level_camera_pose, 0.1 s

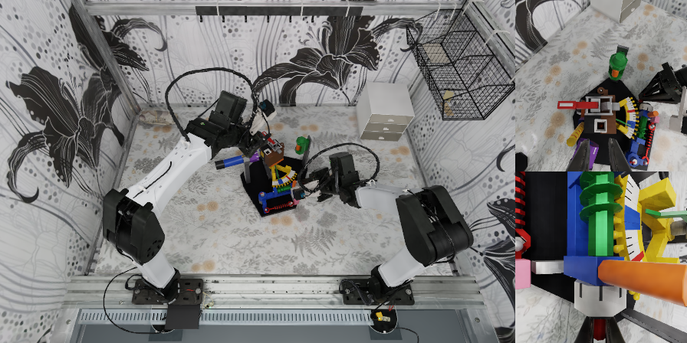R 158 845 465, -56 69 46, -20 -66 73, 12. L 7 653 502, 57 70 42, 59 1 -81, 16. Camera 903, -1 86 52, 100 1 0
R540711366444569546480434573012 L502663375557570542559501419016

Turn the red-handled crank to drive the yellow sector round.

R540711366444569546480434573000 L502663376557570542559501419016
